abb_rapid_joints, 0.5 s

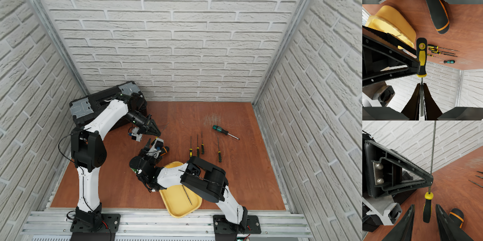R joints 68 122 68 37 72 43, 329 76 146, 99 -8 -10, -12 -88 -47, 39. L joints -18 123 115 -83 54 -109, 352 51 190, -27 -77 -58, 95 -11 -30, 7. Camera -112 -55 888, 62 -1 -79, 1 -100 1
T_ROB_R: MoveAbsJ [68.4,121.6,68.5,37.4,71.7,43.4], vmax, fine, tool0;
T_ROB_R: g_MoveTo 39.0;
T_ROB_L: MoveAbsJ [-17.9,123.1,114.6,-83.4,54.2,-108.7], vmax, fine, tool0;
T_ROB_L: g_MoveTo 6.8;

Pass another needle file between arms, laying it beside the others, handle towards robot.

T_ROB_R: MoveAbsJ [68.5,123.7,68.3,41.4,73.0,40.8], vmax, fine, tool0;
T_ROB_R: g_MoveTo 40.2;
T_ROB_L: MoveAbsJ [-18.0,122.4,114.3,-83.3,54.2,-108.7], vmax, fine, tool0;
T_ROB_L: g_MoveTo 0.0;
